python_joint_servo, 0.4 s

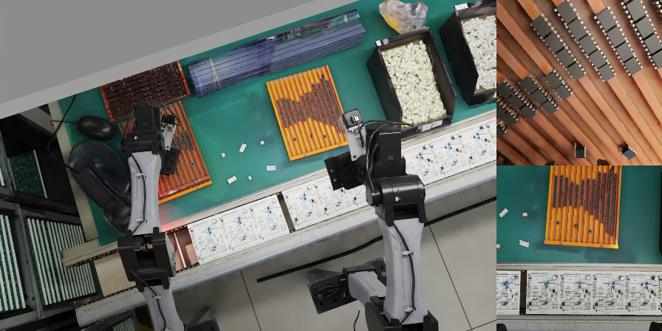R joints -13 77 98 -83 -5 -13, 280 -277 316, 46 -2 -89, 1 -100 2, 92. L joints -13 135 120 -73 0 19, 454 129 60, 1 0 -100, -53 -85 -1, 27. Camera 149 -5 1337, 18 -6 -98, -33 -94 0
right.servo_j([-0.228, 1.346, 1.710, -1.451, -0.079, -0.221])
right.gripper.move(0.092)
left.servo_j([-0.223, 2.364, 2.092, -1.270, 0.008, 0.336])
left.gripper.move(0.027)

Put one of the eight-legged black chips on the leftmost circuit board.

left.servo_j([-0.226, 2.381, 2.042, -1.226, 0.008, 0.340])
